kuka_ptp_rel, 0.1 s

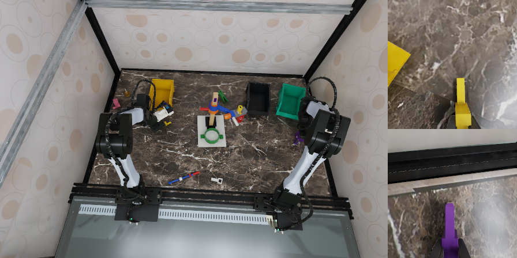R joints -17 121 81 -56 28 80, 317 -491 23, -23 -42 -88, -97 16 18, 14. L joints 0 105 56 -22 25 54, 367 239 22, 29 -42 -86, -84 -55 -2, 11. Camera -156 48 978, 46 3 -89, 5 -100 0

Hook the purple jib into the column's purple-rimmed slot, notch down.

R: PTP_REL {A1 0.02, A2 -0.51, A3 0.49, A4 -0.94, A5 -0.40, A6 -0.15}
R: GRIP(0.0)
L: PTP_REL {A1 -0.01, A2 -0.60, A3 0.65, A4 -1.60, A5 -0.08, A6 -0.30}
L: GRIP(0.0)
